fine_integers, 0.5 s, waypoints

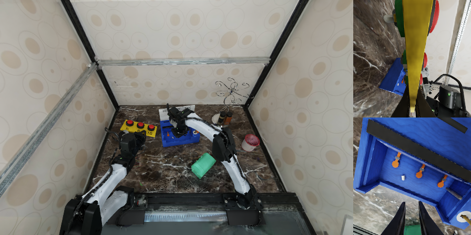R 374 31 101, 14 11 -98, 55 -83 -1, 24. L 332 240 197, 92 -18 -34, 28 -27 92, 8. Camera -135 40 883, 65 1 -76, 0 -100 -1
37418,3076,10079,-29328,-8834,-2639,2423,33181,24019,19723,17225,11398,10404,783

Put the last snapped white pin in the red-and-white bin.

38819,6997,8622,-28807,-10074,-3277,2508,33181,24020,19725,17233,11409,10418,0
